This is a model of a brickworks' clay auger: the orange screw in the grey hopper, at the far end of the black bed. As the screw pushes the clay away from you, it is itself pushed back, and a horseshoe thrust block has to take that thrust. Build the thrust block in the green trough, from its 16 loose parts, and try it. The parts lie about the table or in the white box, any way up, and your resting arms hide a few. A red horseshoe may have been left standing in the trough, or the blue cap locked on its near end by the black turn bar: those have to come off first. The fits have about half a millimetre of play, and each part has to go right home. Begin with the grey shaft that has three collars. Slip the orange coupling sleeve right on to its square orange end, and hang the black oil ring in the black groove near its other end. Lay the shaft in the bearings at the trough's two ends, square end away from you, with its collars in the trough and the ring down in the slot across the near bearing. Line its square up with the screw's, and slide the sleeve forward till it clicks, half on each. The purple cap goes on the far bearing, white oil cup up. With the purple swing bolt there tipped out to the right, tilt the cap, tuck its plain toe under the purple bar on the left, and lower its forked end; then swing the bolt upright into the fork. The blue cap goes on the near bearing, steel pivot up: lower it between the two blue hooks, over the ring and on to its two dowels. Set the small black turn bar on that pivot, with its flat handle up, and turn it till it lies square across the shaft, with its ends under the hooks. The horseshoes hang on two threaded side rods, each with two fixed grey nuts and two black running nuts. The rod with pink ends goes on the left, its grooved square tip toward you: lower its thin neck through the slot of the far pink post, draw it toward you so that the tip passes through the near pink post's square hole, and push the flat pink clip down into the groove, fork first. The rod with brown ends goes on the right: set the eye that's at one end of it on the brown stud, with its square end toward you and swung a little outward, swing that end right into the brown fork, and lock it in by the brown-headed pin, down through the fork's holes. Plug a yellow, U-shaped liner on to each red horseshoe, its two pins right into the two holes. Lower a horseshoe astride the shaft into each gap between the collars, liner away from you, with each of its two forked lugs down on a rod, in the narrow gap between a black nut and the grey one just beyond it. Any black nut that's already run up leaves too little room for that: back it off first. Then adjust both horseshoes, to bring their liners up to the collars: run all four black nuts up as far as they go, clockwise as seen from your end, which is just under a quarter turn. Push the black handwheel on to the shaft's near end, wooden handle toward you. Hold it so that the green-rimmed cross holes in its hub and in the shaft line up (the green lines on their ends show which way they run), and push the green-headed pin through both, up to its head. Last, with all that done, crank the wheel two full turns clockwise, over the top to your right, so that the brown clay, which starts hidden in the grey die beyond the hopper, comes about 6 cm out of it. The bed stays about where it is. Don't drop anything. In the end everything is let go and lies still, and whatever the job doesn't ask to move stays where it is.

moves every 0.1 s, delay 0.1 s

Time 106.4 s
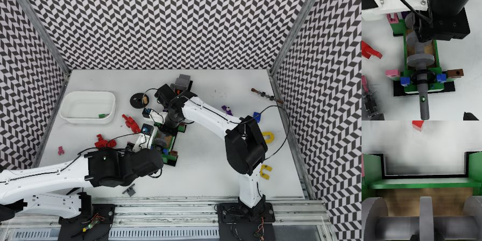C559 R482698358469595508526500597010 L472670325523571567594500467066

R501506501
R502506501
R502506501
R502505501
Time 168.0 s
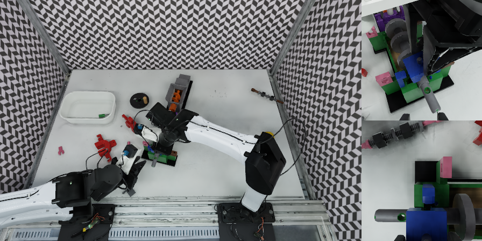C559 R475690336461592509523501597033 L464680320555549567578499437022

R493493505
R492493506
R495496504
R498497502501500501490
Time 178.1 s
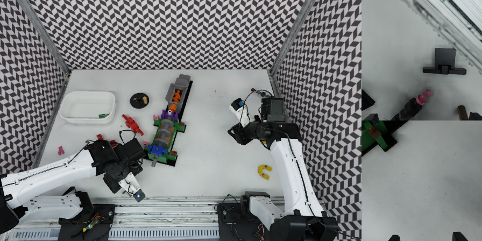C559 R548675349463579550582502558042 L450699307507600504425507434076

R499496502504499500500 L485509491496501507500
R499496502504499500500 L485509491496501507500
R499496502503499500500 L486507492496501506500
R499496501503499501500 L489504494497501505500
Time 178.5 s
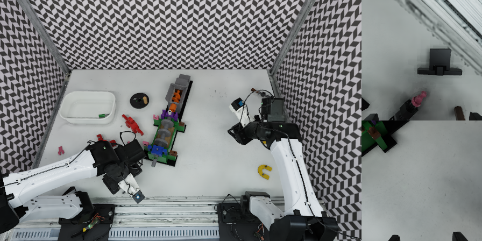C559 R548675349463578551582501558042 L448701306503600502425504434076

R499497501 L493502496498500503500
R500498500 L496501497
L498500499
hold
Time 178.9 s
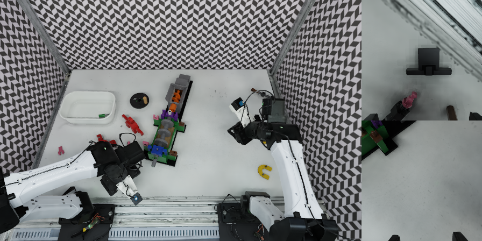C559 R548674350462576552581500559042 L446701305501600500424501435076

hold
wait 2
L501513500
L502525500
L502528500
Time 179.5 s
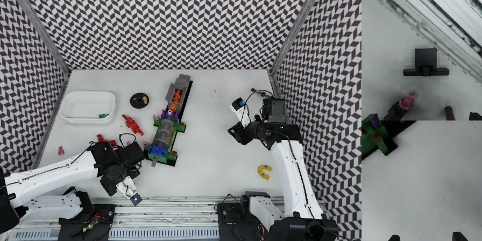C559 R548674350462576552581501559042 L445706304498600499424498435076

L506525502502500497500
L510520505503500495500
L509518505503500495500
L509515505502500496500
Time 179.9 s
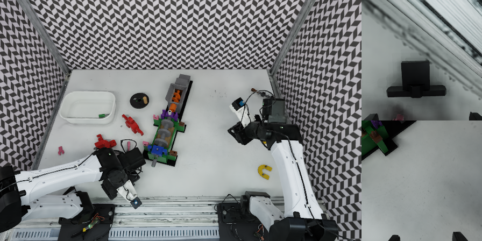C559 R548674350462576552581501559042 L445712303498600499424498435076

L508513504502500496500
L508509504502500497500
L506508503502500497500
L505508503
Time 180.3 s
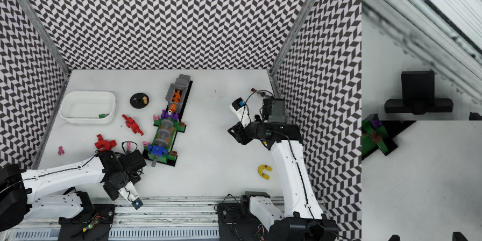C559 R548674350462576552581501559042 L445715304500600500424499435076

L504510502
L504510502501500499500
L504507502
L505503503
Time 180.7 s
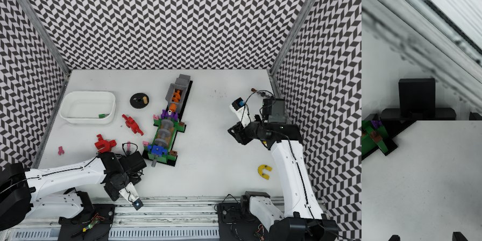C559 R548674350462576552581501559042 L445718304499600499424499435076

L504501502
L504501502
L504501502
L504501502
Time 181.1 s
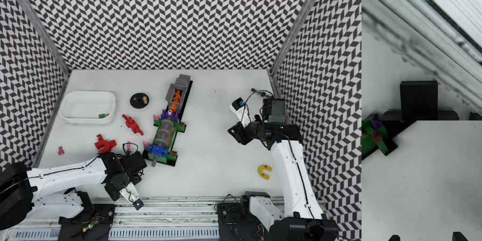C559 R548674350462576552581501559042 L446718304500600500424500435076

L503501501
hold
hold
hold
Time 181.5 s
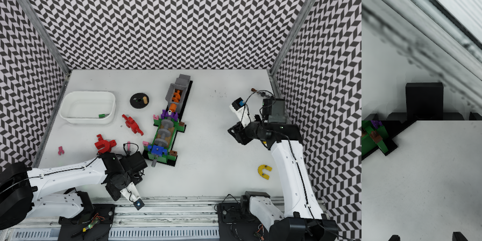C559 R548674350462576552581501559042 L446719304501600501424501435076

L499500500499499500460
L499500500499499500460
L499500500499499500460
L500500499500500500460
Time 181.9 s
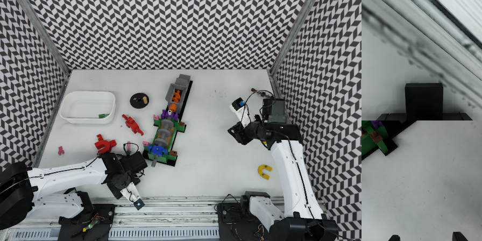C559 R548674350462576552581501559042 L446719304501600501424501435057

L500500499500500500460
hold
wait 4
R489495499501501504483 L501485501500500499490
R478490497503502509483 L501471501501500498490
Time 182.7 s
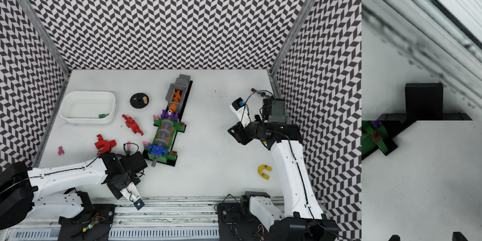C559 R548674350462576552581501558034 L446719304501600500424501435057

R472487497504502512491 L505457504500498494490
R471484498505503513500 L510449508500495490490
R478484501504503512500 L508458506498495491490
R480486502503504512500 L508462507497494490490
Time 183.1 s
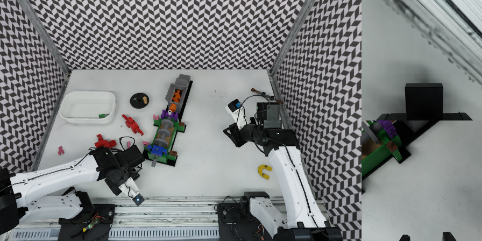C559 R540672347455572553581508557025 L449706307509600503428509432057

R480486501503504512500 L510462508497494488490
R479486500504503511500 L513459512498493486490
R479485500505504511500 L518457515500493482490
R480484502505505511500 L521458517500492481490
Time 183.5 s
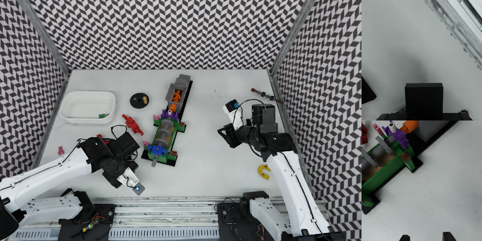C559 R535670346449567554581516556025 L451696312519598504436515425057

R484486503505505510500 L519464514500493483490
R485484504505506511500 L523464518500492481490
R483483503505507512500 L526464522500491479490
R485484503505506510500 L523470519501492482490
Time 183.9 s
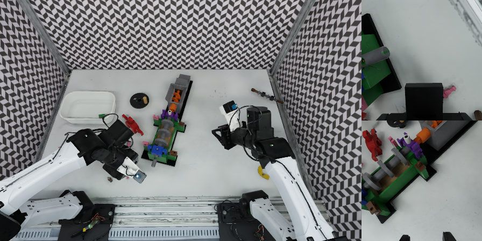C559 R528668343443560556580526554025 L455686318534594506448524418057

R484482503506506511500 L526470522501492481490
R483481503506507512500 L528471525501491479490
R478479501506507514500 L531466531501488476490
R477477501506508516500 L533463534503488473490
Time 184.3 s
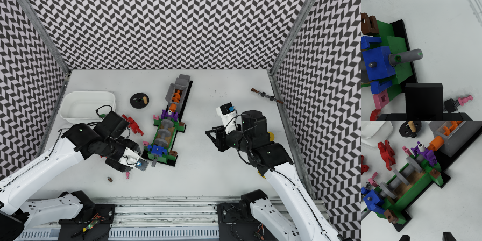C559 R522667341438555557578532554025 L459682323544589509460529413057

R477475503506509517500 L534465533503488472490
R477475505506510518500 L534468533503487472490
R475477507506510517500 L534469533503487472490
R474479509505510517500 L533471534503487472490
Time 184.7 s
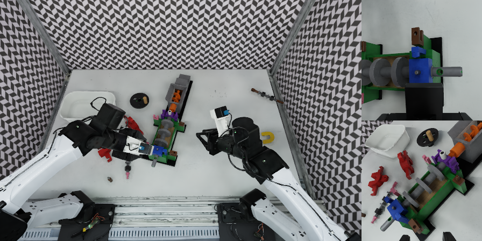C559 R513664338432546558574543552025 L467676332561577518481536409057

R473479512505511518500 L532471535503487472490
R471478514506511518500 L532469536504487472490
R481478514506510515500 L526472528504491478490
R483476514506510515500 L524473527505491480490
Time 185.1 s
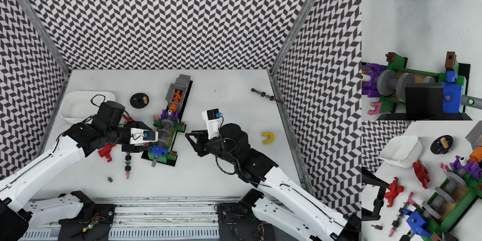C559 R503664338430538560570552549025 L474672340572563528503538407057

R484475514507510515500 L522474526506492481490
R481475512507508514500 L521477524506492482490
R485480510506507511500 L517479521506493486490
R492479511506506510500 L516478519507494487490
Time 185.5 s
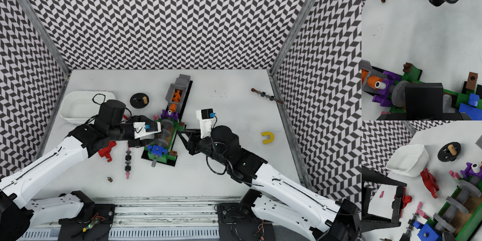C559 R497663340429532563568556548025 L477671345576555534514537408057

R495480510506505509500 L514479518507495488490
R495482509505504507500 L513481518507495488490
R495485508505504506500 L512483517507495489490
R495485507505504506500 L512482516507495489490
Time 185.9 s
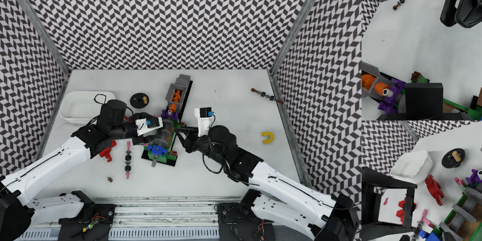C559 R496661342429529564567557547025 L480669348578549538521536409057

R495484506505503506500 L512481516507495490490
R495484506505503506500 L511481515507496490490
R497485506504503505500 L509482513507497492490
R498486505504503505500 L506484510507498494490
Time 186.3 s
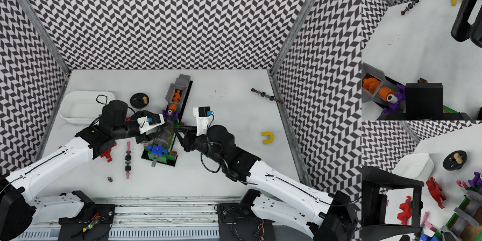C559 R495661342429528565566558548025 L482668350580544542527536411057

R499485504504503505500 L505484508507498495490
R499485504504503504500 L505486507506499496490
R499486504504503504500 L505487506506499496490
R499486504504503504500 L504488506505499496490
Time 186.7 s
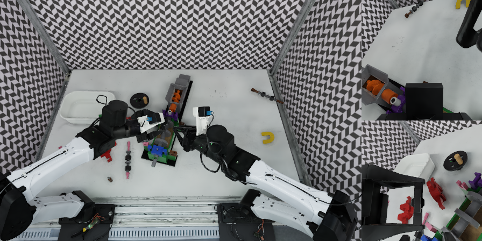C559 R495661342429527565566558548025 L482667351580542543528537412057

R499487503503502504500 L503490504504500497490
R499490502502502503500 L502494503
R500493502 L501498501
R499495501
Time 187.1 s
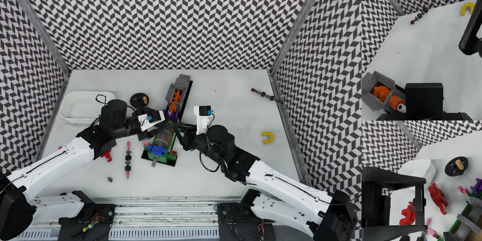C559 R494659343430523567565559548025 L483665352581538545530539413057

R500496501
R499496500
R499496500
R500497500
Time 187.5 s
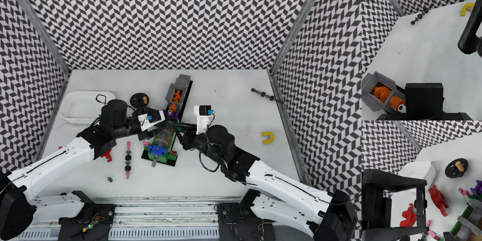C559 R494657343430522568565559548025 L483665352581538545530540413057

hold
hold
R500502499
R500502499
R500502499
R500502499
R500502499
R500502499
R500502499
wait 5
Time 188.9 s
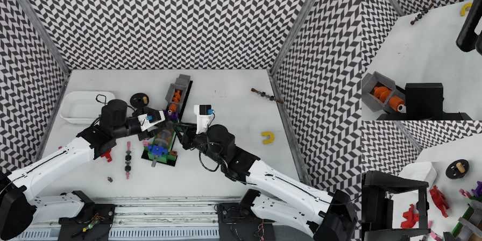C559 R494657343430523568565559548025 L483665352581538545529539413057

R491499508502500499500
R484498515503500498500
R481496517504500497500
R482491517506501499500
R485487515507501501500
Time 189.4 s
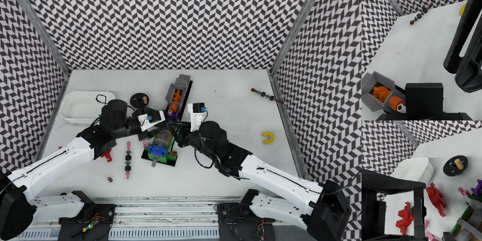C559 R489660347430527567567556548025 L483665352581538544529539413057

R487488515506502501500
R490490514505502501500
R493490511505502501500
R495492509504502501500
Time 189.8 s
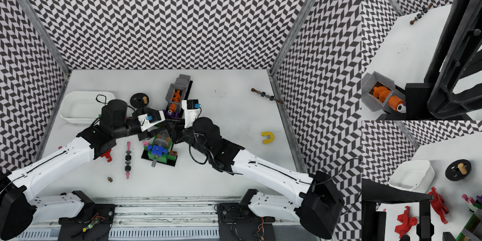C559 R486660350431526567568555548025 L483665352581538544529539413057

R495495509504502501500
R495497509503502501500
R495498509502501501500
R496497508502501502500
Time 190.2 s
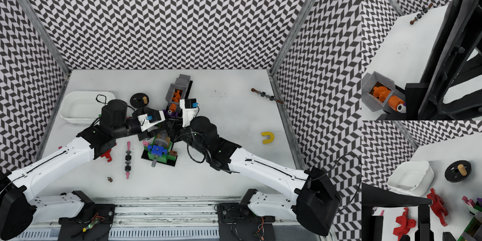C559 R485662351431528567569555548025 L483665352581538544529539413057

R497493507503501502500
R498492506503501503500
R498492506503501502500
R499492506503501502500
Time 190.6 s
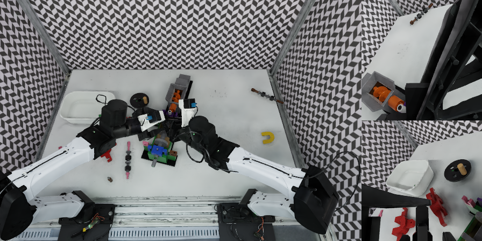C559 R484662352431527568569555548025 L483665352581538544529539413057

R499493506503501502500
R499493505503501502500
R499493504502501502500
R499495503
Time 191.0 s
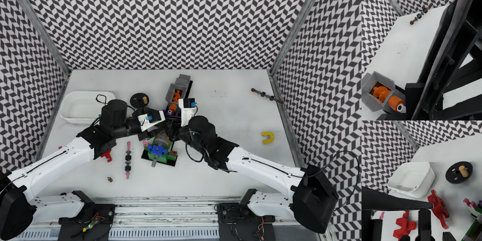C559 R483661352431525568568555549025 L483665352581538544529539413057

R500497503
hold
R501502501
hold
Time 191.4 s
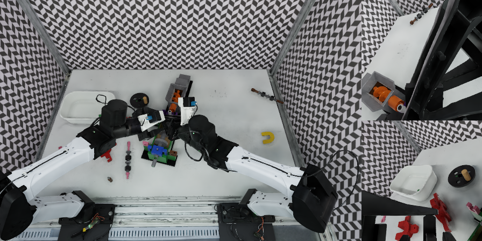C559 R483660352431524568567555549025 L483665352581538544529539413057

hold
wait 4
R501501499500500499475
R501501499500500499475
R500501499500499499492
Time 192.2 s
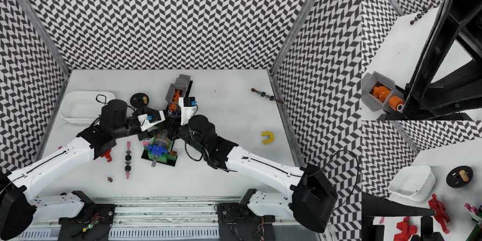C559 R484660353432524569568555548006 L483665352581538545529539413057

R499501498500499500495
R499501498500499500495
R499501498500499500495
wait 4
L500499500500500500514
L500500500500500500514
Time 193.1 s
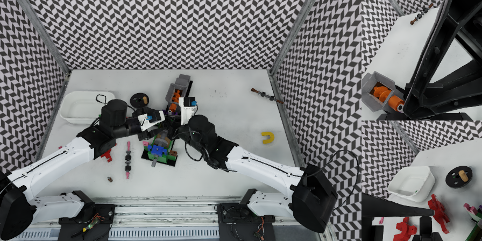C559 R484660353432524569568555548006 L483665352581538545529539413057

L500500500500500500512
hold
hold
hold
hold
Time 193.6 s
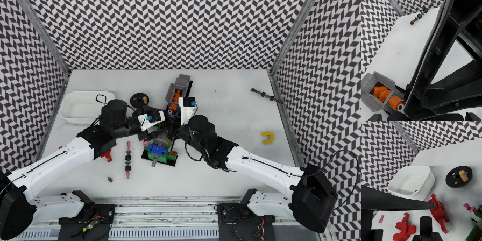C559 R484660353432524569569554549006 L483665352581538545529539413069

hold
L493495496
L488492493
L485489489501501500500
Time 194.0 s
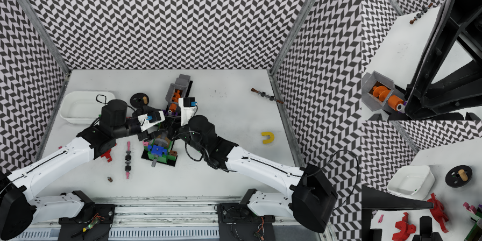C559 R484660353432524569569554549006 L482664351581539544529539413069

L484488489
L487492491
L489499492
L490502494
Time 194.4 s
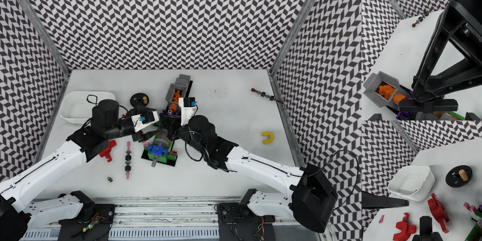C559 R484660353432524569568555548006 L478660349582537544529540413069

L489502494
L489501494
L489502493499499501500
L491504494
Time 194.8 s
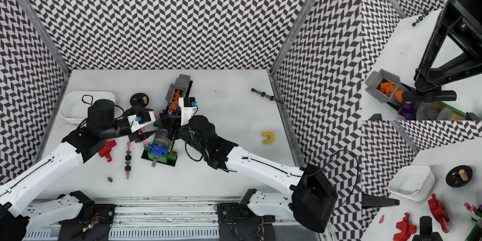C559 R484660353432524569568555548006 L476659348581537545529541414069

L494506495
L495508497
L496508498
L496508498
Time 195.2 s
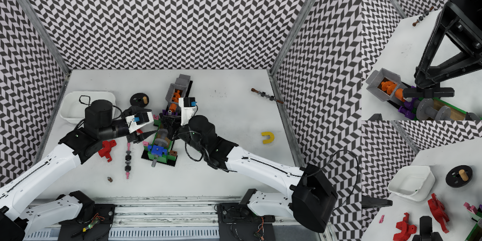C559 R484660353432524569568555548006 L475659348581537545529541413069

L497507498
L497507498
L498505498
L499503499
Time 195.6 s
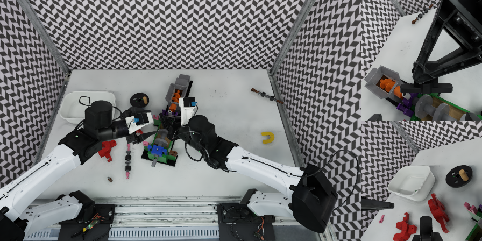C559 R484660353432524569568555548006 L474660347581538545529540413069

hold
hold
hold
R497510495498501491495 L493507494499503499460
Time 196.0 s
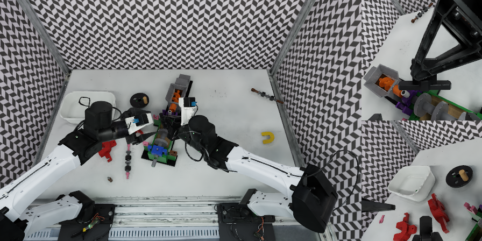C559 R484660353432524569568555548006 L474661347581539545529540413069

R493520489496501483495 L486513489499506499460
R490527485494502476495 L481520485498509499475
R490529485494503472495 L482522483497511499495
R494533487493505469495 L484524481497513500500
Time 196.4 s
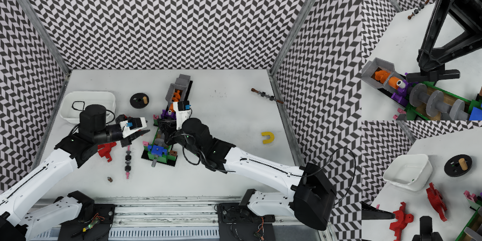C559 R479664347434536566574547548006 L467666345582539541527538411025

R498537487492506467495 L484526479496514500500
R500538487492506466495 L485529478495515500500
R502537487493506467495 L485531479493514500500
R506530492495506474495 L492524482494512499500
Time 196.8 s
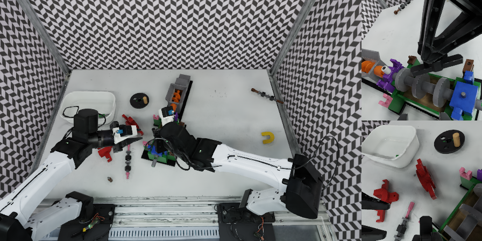C559 R474674342449558563586526544006 L460676340586541531517533407025

R508530493496505477495 L495520484495511499500
R508528495497505479495 L496515485496510499500
R504527494498505481495 L494513487496508499500
R503524494498504483495 L495513488496507499500
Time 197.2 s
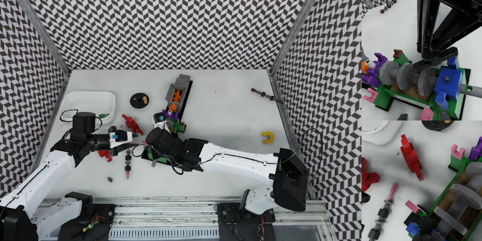C559 R474682339461568562590513542006 L458680338588542524511532406025

R505517497499504487495 L497511489496506499500
R505513501500503491495 L498510489496506499500
R504510503502503494495 L498508490496505499500
R503511503502502495495 L497508490496504499500
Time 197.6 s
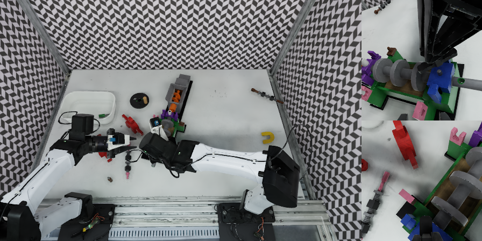C559 R475684338465571561591509541006 L456682336588542521508532406025

R502514503502502495495 L497508491495504499500
R502517503502502495495 L497508491495504499500
R502519503502501495495 L497508491495504499500
R502516502502501495495 L499506492496504498500
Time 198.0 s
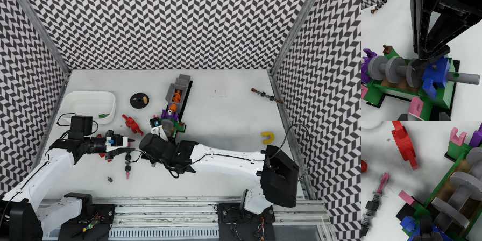C559 R474686339465570562591509541006 L455683335589542520506532405025

R502512502502501495495 L501504493496503498500
R502509502502501496495 L502503494496503498500
R503509502501501495495 L502503494495502499500
R504510502501501495495 L501503494495502499500
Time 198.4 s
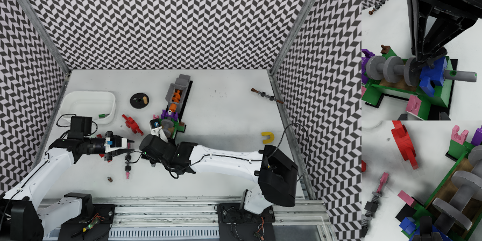C559 R474687339465570562591510541006 L455684334589542518504532405025

R504509502501501494495 L501503495495502499500
R504508501501501495495 L501502496496501499500
R503506500501501496495 L501500498
R503502500
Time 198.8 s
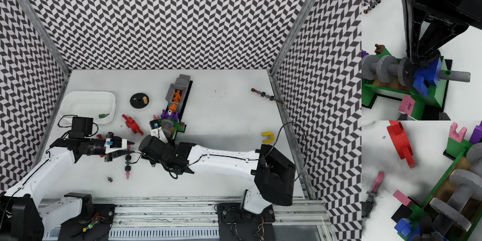C559 R474689339467570563591507540006 L455685333589542516504529404025

R502501499
R502501499
hold
hold
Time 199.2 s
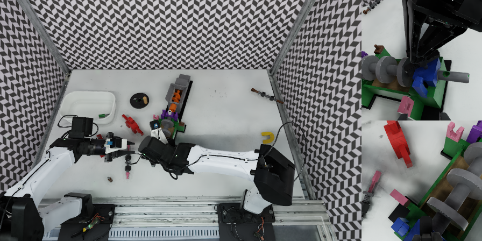C559 R475689339469571564592505540006 L455684333590542515503528404025

hold
hold
hold
R498501500
